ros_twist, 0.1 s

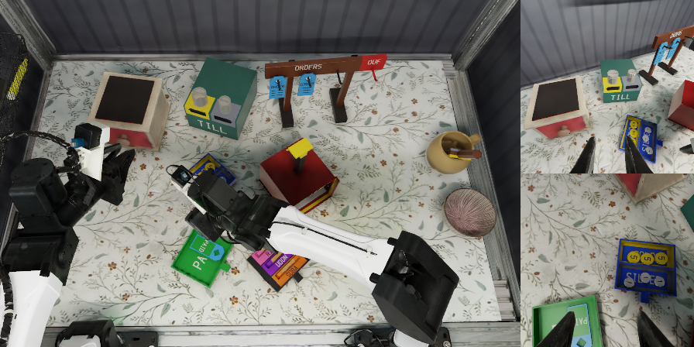R 274 112 122, 38 50 -78, 79 -61 0, 53. L 336 247 254, 84 -39 -37, -42 -91 1, 24. Camera 1 2 928, 40 -1 -92, -1 -100 1

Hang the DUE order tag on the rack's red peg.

right_twist: {linear: {x: 0.165, y: -0.071, z: 0.131}, angular: {x: -0.02, y: -0.01, z: -0.55}}
right_gripper: {position: 0.054}
left_twist: {linear: {x: 0.000, y: 0.000, z: 0.000}, angular: {x: 0.00, y: 0.00, z: 0.00}}
left_gripper: {position: 0.024}
